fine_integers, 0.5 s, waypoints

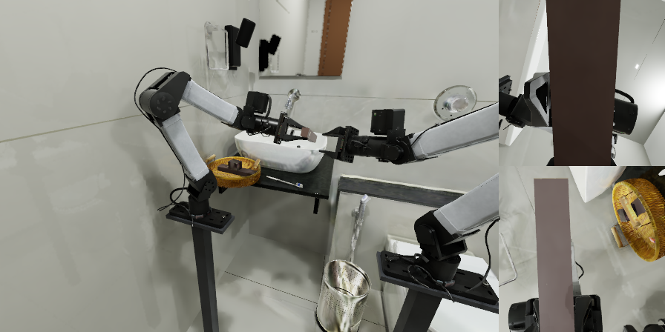R 234 -30 226, 46 87 -15, -38 4 -92, 51. L 217 32 256, 7 -99 -14, 34 -11 94, 28. Camera -502 -73 429, 86 36 -38, 39 -92 0
23422,-3001,22633,-15682,7138,-873,5144,21697,3242,25576,16803,3425,-1962,2761

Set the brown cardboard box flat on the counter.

26000,1498,23970,-15180,6770,-982,5077,21672,3256,25466,16834,3469,-2003,2674
